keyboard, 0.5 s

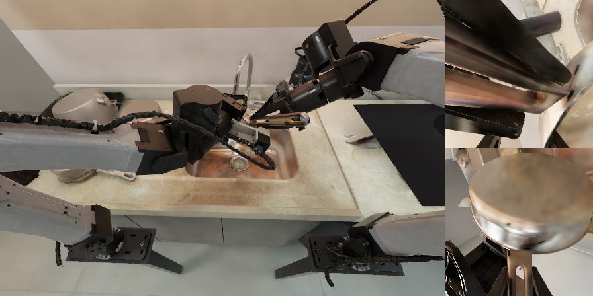R 78 301 315, -79 61 6, 55 75 -38, 26. L 37 292 361, 52 20 83, -30 95 -4, 43. Camera 712, -2 79 62, 100 2 0

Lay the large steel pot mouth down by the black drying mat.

R> d40 f10 w3 i2 e2 l5 x26 L> a23 r11 s37 z2
